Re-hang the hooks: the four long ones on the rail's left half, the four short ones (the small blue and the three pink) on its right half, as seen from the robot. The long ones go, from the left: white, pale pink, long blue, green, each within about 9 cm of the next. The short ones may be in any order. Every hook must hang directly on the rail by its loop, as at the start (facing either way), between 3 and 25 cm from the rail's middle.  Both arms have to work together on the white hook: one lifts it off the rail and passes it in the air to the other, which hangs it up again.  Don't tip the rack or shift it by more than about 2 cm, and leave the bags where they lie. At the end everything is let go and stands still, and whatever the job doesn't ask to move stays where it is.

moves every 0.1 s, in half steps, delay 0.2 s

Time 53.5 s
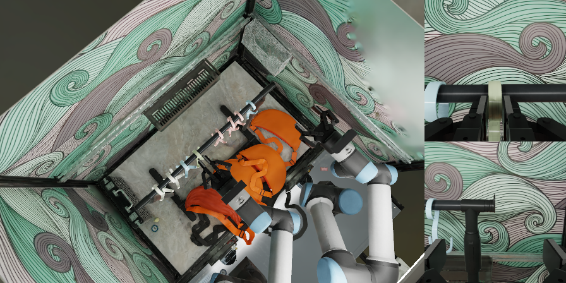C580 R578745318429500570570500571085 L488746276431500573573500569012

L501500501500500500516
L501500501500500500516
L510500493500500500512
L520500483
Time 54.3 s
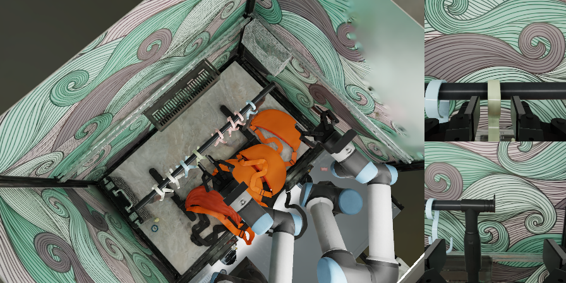C580 R578745318429500570570500571085 L491745274431500573573500569028

L549502381500500500540
L541502386500500500540
L530504406499500501540
L523504428497500500532
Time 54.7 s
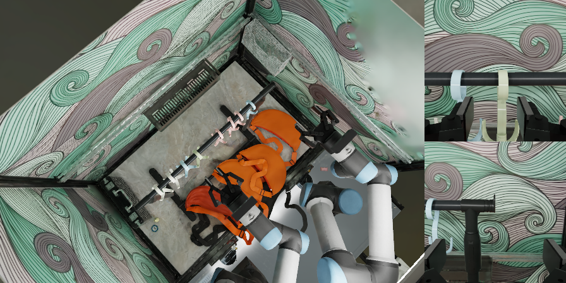C580 R578745318429500570570500571085 L497745260431499573573499569053

L513504452497500500518
L508502472497500500516
L504502484500500500510
L501502493
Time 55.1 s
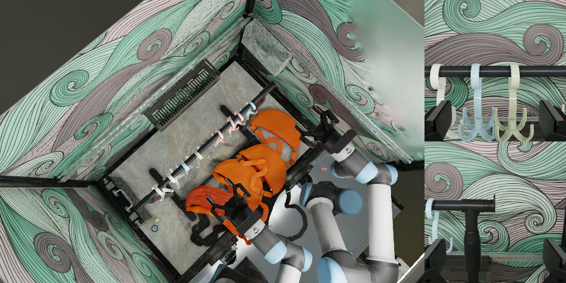C580 R578745318429500570570500571085 L500745252431500573573500569084

L501502496
hold
hold
hold
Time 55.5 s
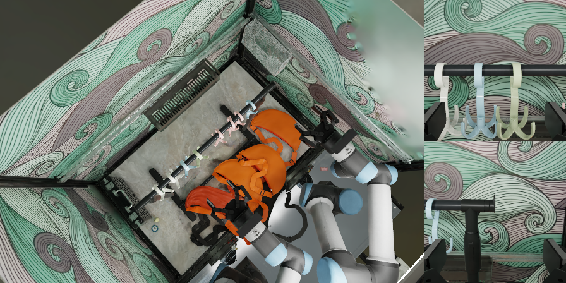C580 R578745318429500570570500571085 L500745251431500573573499569085

hold
hold
hold
hold
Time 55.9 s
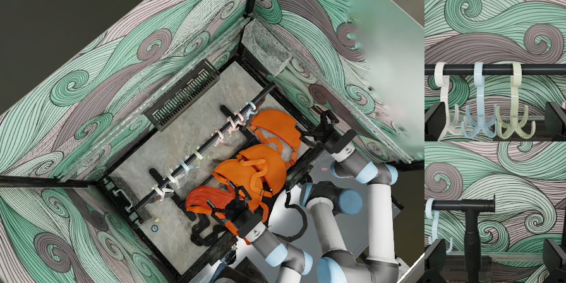C580 R578745318429500570570500571085 L500746251431500573573500569085

hold
hold
hold
hold
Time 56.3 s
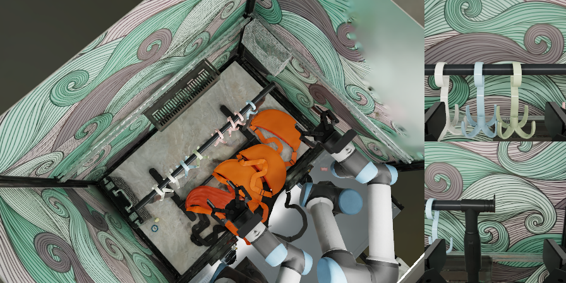C580 R578745318429500570570500571085 L500746251431500573573500569085

hold
hold
hold
hold
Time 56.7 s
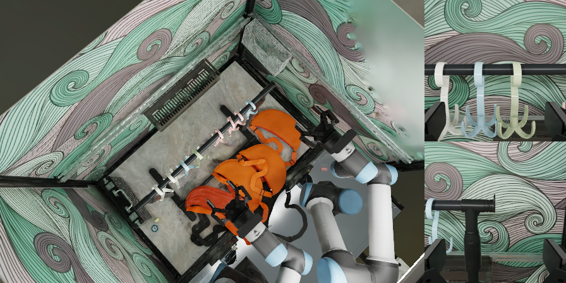C580 R578745318429500570570500571085 L500746251431500573573500569085

done
